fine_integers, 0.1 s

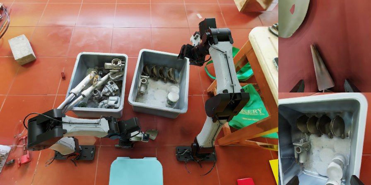R 407 -240 260, 30 29 -91, -14 -93 -34, 71. L 66 16 17, -3 -35 -94, -99 13 -2, 57. Camera -121 -12 903, 47 0 -88, 1 -100 1
40662,-23965,26009,-27717,2728,-4002,7091,6613,1639,1708,18909,-21557,3582,5661

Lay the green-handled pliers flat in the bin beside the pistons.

40651,-23962,25998,-27719,2734,-3980,7204,6611,1625,1714,18904,-21553,3587,1620
